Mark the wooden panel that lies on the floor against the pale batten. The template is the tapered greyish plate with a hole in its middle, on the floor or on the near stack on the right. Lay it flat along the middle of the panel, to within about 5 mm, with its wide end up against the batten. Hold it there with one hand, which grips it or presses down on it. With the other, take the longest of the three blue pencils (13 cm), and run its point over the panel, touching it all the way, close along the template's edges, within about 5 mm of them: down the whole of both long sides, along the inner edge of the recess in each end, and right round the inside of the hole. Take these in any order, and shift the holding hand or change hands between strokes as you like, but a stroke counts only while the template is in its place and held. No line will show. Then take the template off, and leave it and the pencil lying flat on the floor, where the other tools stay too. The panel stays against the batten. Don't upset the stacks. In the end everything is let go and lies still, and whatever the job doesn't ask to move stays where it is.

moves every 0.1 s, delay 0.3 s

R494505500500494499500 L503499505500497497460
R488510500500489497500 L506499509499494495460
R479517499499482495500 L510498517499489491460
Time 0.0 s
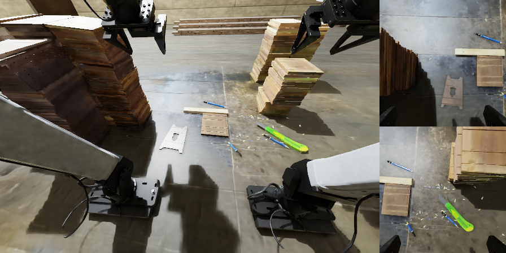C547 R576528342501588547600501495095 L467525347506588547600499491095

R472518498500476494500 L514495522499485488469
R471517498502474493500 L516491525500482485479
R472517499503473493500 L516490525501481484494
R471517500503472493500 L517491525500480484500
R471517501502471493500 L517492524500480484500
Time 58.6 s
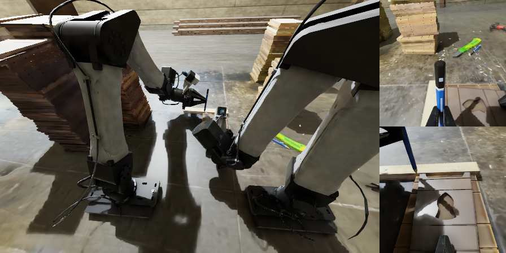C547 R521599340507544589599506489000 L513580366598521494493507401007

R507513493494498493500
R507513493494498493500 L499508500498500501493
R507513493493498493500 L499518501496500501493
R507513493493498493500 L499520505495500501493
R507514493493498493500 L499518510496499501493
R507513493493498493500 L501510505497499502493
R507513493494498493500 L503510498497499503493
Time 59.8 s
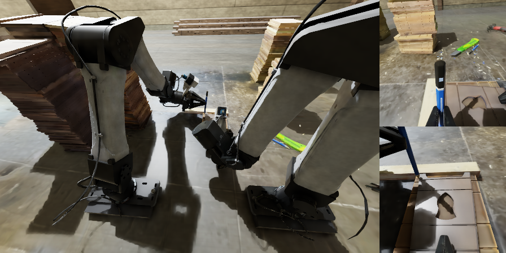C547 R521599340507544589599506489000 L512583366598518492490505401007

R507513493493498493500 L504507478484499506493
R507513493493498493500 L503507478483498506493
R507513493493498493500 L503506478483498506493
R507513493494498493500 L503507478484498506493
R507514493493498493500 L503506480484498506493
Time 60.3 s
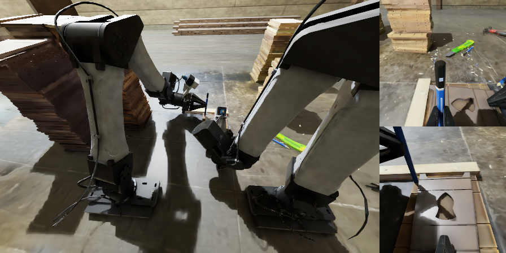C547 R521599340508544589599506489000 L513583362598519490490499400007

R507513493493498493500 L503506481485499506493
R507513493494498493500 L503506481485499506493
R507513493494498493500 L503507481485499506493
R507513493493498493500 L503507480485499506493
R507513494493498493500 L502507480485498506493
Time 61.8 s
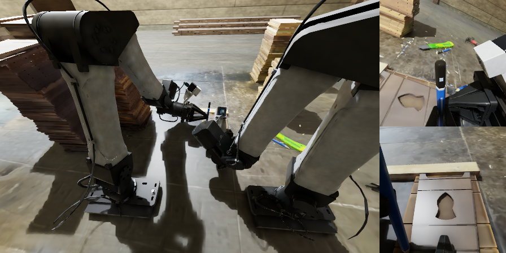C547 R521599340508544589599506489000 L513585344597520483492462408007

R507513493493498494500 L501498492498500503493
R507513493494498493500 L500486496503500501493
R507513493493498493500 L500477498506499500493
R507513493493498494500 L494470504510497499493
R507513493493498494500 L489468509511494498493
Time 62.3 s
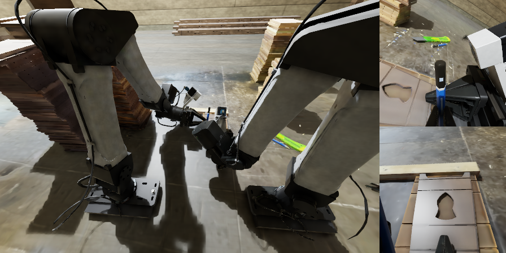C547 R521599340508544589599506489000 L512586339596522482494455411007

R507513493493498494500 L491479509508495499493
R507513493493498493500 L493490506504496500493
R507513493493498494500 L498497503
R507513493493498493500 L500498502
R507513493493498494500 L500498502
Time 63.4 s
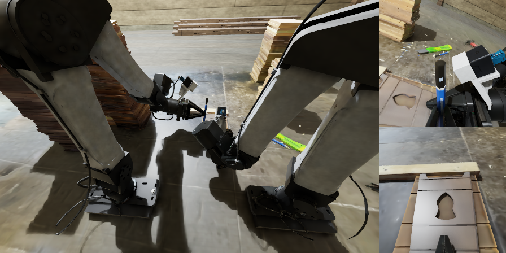C547 R521599340508544589599506489000 L509577340597521488497465406007

R507513493493498494500
R507513493493498493500
R503503497497499497540
R500492500500500500540
R501481500500500500533
R500472500499500500509
R503474504496501502505
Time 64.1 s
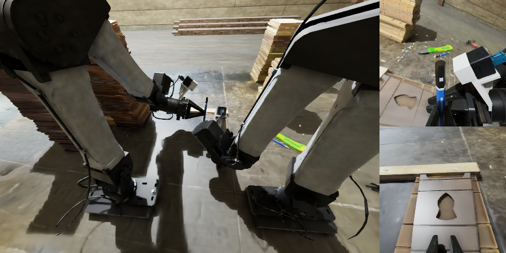C547 R521598340507544589599506489015 L509576341597522489497465406007

R504477510494502504500
R507484516488502506500
R509486519483502507500
R505485519481501508500
R499485517479499507500
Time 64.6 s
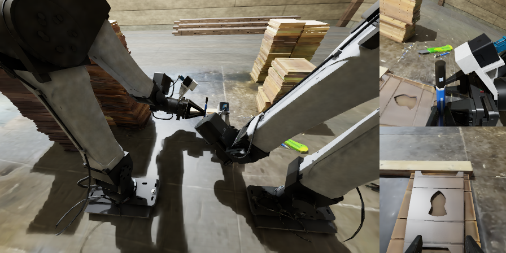C547 R524596338508552585599501490048 L509576341597522489497465406007

R496487514478498506500
R495487513478497506500
R495489512478497505500
R496491511477497505500
R495491510477497505500 L500498495508500500493
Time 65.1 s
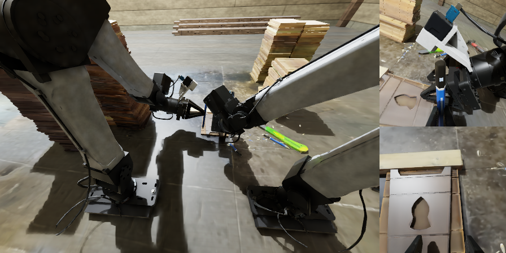C547 R530596343510575565598502483048 L509576341597522489497465406007

R495489511478498505500 L500497491516500500493
R494488511479498505500 L501497486523500500493
R495488512479498505500 L502501483526500500493
R496488511479498505500 L505504485526501500493
R497488511478498505500 L507505487526502500493
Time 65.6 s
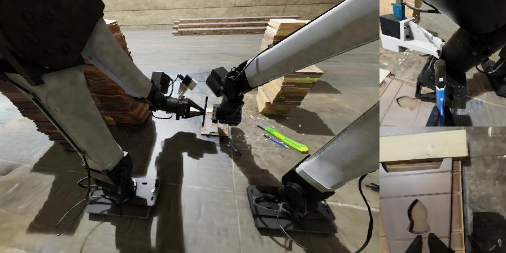C547 R530596345506595532598500480048 L509575340597522492498472404007

R498491510479497505500 L510505490526502499493
R498494509480497505500 L511505491524502499493
R499495506486497504500 L510504493520502499493
R499492505493497503500 L509503496516502499493
R499489506499497502500 L509504497514502500493
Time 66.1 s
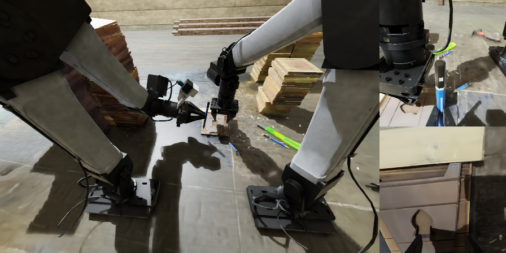C547 R529597348502600499598498478048 L510575334597523497497500400007

R499487510503497502500 L509507494512502500493
R499488515505498502500 L509510493510503501493
R499489516506498502500 L508512493508502501493
R499489517507498502500 L505512495505502501493
R499491515506498502500 L503511495503501501493
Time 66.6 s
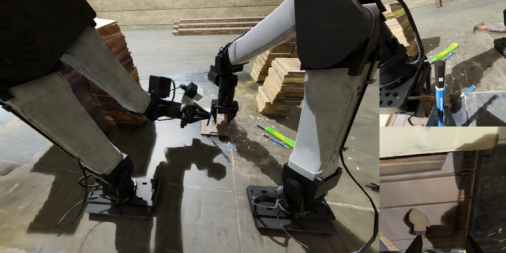C547 R529598346501599484598496479048 L514574333597522498494518402007

R499494510505499501500 L502510495
R499495507504499501500 L501510495
R499496506503500501500 L501511494
R499496504 L501511494
R499496504 L501509495
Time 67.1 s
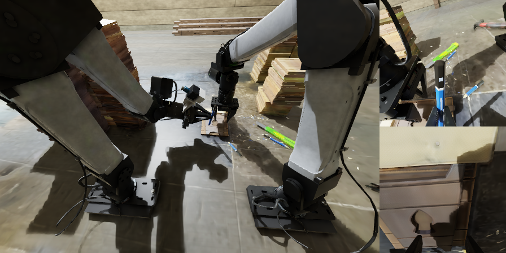C547 R529596348499599487598498481048 L515574333598522498493524403007

R499497502 L501505497
R500497502 L500502499
R500497501
R500498500
hold
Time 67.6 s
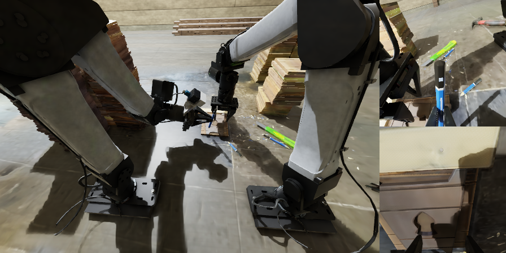C547 R529596349499599488598499481048 L515576332597523498492524403007

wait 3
R501505501 L504502499498501501493
R502509502 L507504498497502501493
R502513502 L509505499497502501493
R503515500 L509503501497502501493
R503515498 L507498504
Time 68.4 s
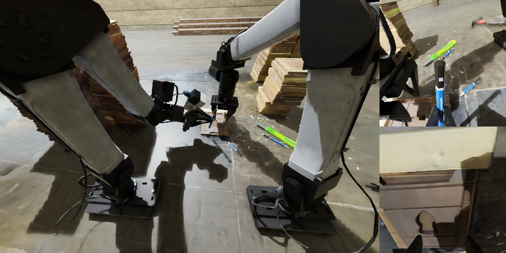C547 R529595350498599490598500481048 L516577331597523497491524403007

R503518495497499498500 L505496506
R503520493496499498500 L504498506
R503523492495499497500 L503500505
R503522492495499497500 L503499505
R503521492495499497500 L503496505
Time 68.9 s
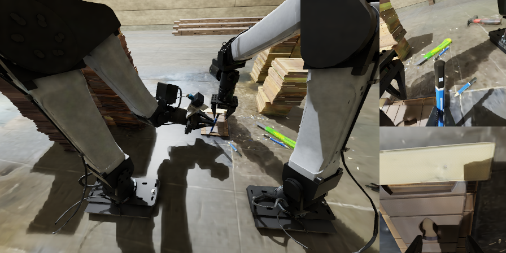C547 R528596353497600494598502480048 L517580330597525494489521403007

R504519491495499497500 L503495505
R504517491495499497500 L503495505
R504517490495499497500 L503495505
R504517490495499497500 L503495504
R503514491495499498500 L503495504
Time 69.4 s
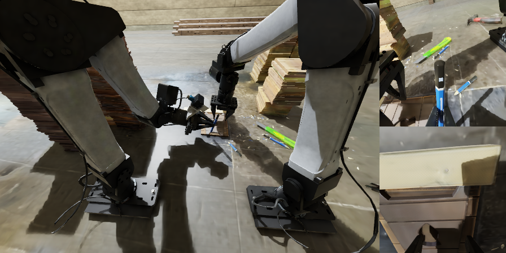C547 R528597353497600494598502480048 L517581330597525494489520403007

R502508495497499499500 L502496503
R500502499 L501498502
hold
hold
hold
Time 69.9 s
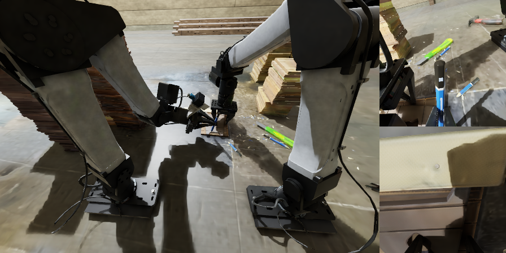C547 R529601351499599490598499481048 L518580331597525494489520403007

R500501500500500500460 L500507502498500501493
R500501501500500500460 L499514504496499502493
R500501501500500500473 L491518505494496503493
R501501500500500499475 L482518505493494503493
R500501500500500499475 L488511505496496502493
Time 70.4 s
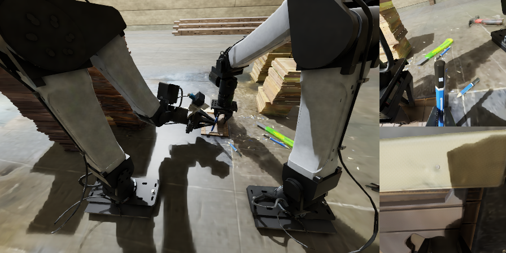C547 R529601351499599490598499481028 L518580331597525494489520403007

R501501500500500499475 L496511503496498502493
L504510502498500502493
L508510503498501503493
L509509503498502503493
L511509503499501503493
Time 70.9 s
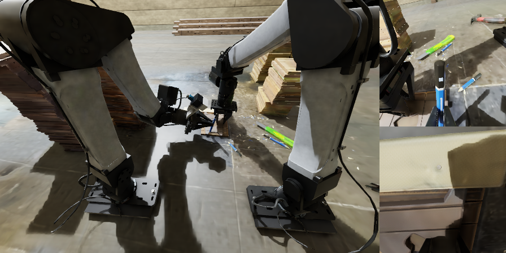C547 R529601351498599490598500481026 L517583333597525495490517402007

L510509502500501503493
L510509502501501503493
L509509501501501503493
L508509500502501503493
L507507497502501503493
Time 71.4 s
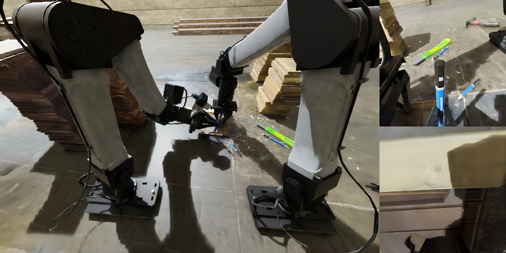C547 R529601351498599490598500481026 L522583333596524488484515402007

L506506495502501503493
L505504493502501502493
L505501492502502501493
L505498490502502501493
L506494488503503500493
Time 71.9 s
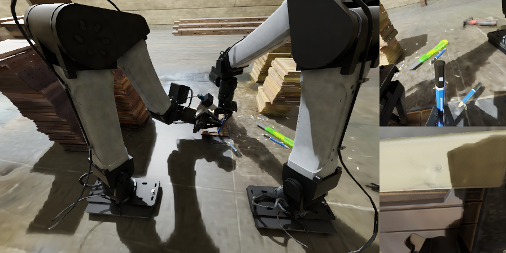C547 R529601351499599490598499481026 L525583332596524485481517403007

L498490492504500499493
L491486497505498498493
L482478499507495497493
L477474498508494496493
L480481499506495497493
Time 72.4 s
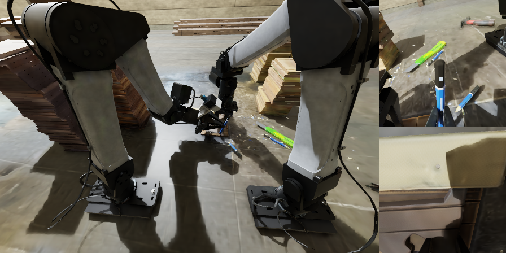C547 R530601351500599490599499483026 L527583330595525484479518404007

L479489499504494498493
L478498498502494500493
L475499497502493500493
L478496498503493499493
L482497498503494499493
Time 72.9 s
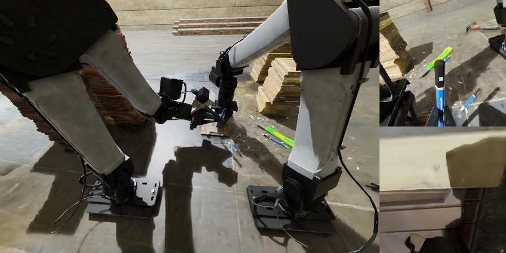C547 R530601351500599490598499483026 L521574330597521492486527405007

L485498497502495500493
L486498499502496500493
L487497499502496500493
L486500498501496500493
L487502496500496500493
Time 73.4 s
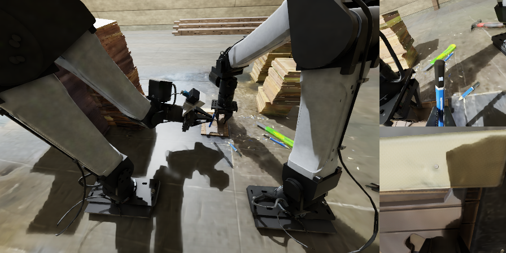C547 R530601351500599490598498482026 L515573329598521499493528404007

L489503496
L493502497
L495500498
L495500498
L495500498
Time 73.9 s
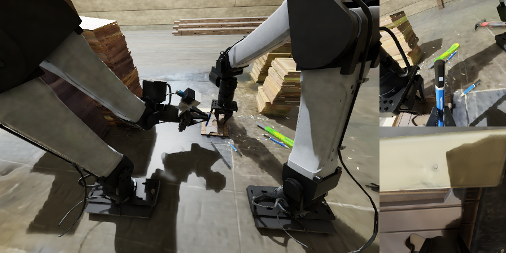C547 R530601351500599490598498481026 L512572330598520503497530405007

L495500498
L496500498
L498501498
L499501499
hold
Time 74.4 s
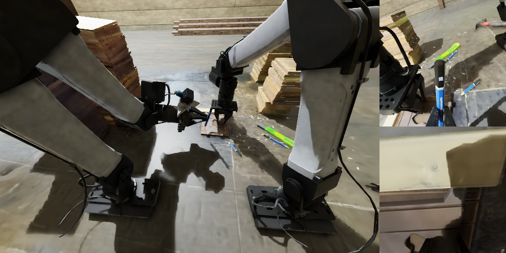C547 R530601351500599490598498481026 L511572329598520504498530405007

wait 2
R499488501 L498502499499500505493
R499476501 L497504499498499509493
R505472498500498501490 L495506500497497516493
R510468495500496502490 L494510502496496521493
R520471489501491503490 L492516500493495525493
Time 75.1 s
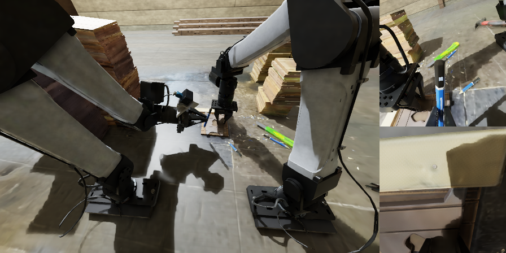C547 R530601351500599489598498481026 L510573329597522505498530405007

R530471484502488503490 L490522496491495528493
R536474479502484503490 L489525492490495529493
R537478479502482503490 L488523492490495529493
R536482480502481504490 L487520493491495529493
R536484481502480504490 L487518494492495529493
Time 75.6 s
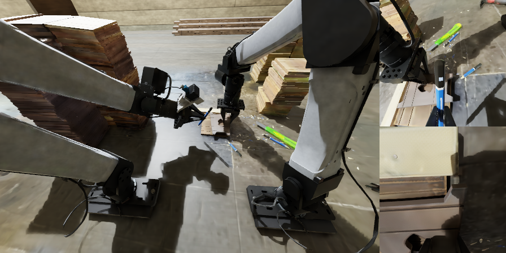C547 R536599349502599488598496482026 L508572331591540510498529404007

R535485483503480504490 L487516494493495529493
R534486484504479504490 L486516495493495529493
R531493485505479505490 L485516495492494529493
R529499486505480505490 L484517495492494529493
R517508493505484504490 L484517495492493529493
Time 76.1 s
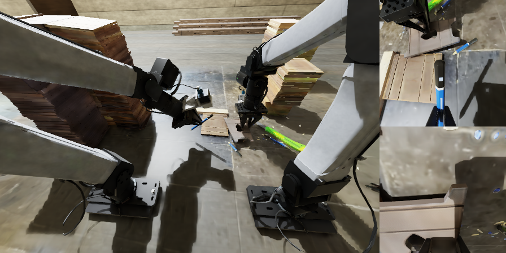C547 R555597339505599485600495498026 L505578329571570511495520402007

R505513501505487504490 L484516495492493529493
R497509507506490504490 L483515495492492529493
R495507508505493504490 L483514495493492529493
R495503505504494504490 L482514495493492529493
R495501502502495503490 L482513495494493529493
